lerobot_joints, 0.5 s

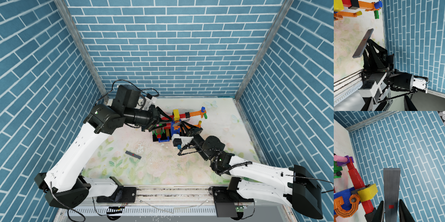R joints 56 60 30 34 23 -72, 257 -40 302, 83 55 5, 15 -31 94, 17. L joints -37 75 100 -63 33 -58, 196 39 412, 19 -84 -51, -3 -53 85, 39. Camera -123 35 861, 64 0 -77, 0 -100 -1
{"right_j1.pos": 56.2, "right_j2.pos": 59.9, "right_j3.pos": 30.1, "right_j4.pos": 34.1, "right_j5.pos": 22.6, "right_j6.pos": -71.7, "right_grip.pos": 18, "left_j1.pos": -37.3, "left_j2.pos": 74.8, "left_j3.pos": 100.0, "left_j4.pos": -63.0, "left_j5.pos": 33.4, "left_j6.pos": -58.2, "left_grip.pos": 41}

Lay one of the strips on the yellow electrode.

{"right_j1.pos": 60.8, "right_j2.pos": 59.2, "right_j3.pos": 27.3, "right_j4.pos": 54.2, "right_j5.pos": 25.8, "right_j6.pos": -77.0, "right_grip.pos": 0, "left_j1.pos": -37.3, "left_j2.pos": 74.8, "left_j3.pos": 100.0, "left_j4.pos": -63.0, "left_j5.pos": 33.4, "left_j6.pos": -58.2, "left_grip.pos": 40}
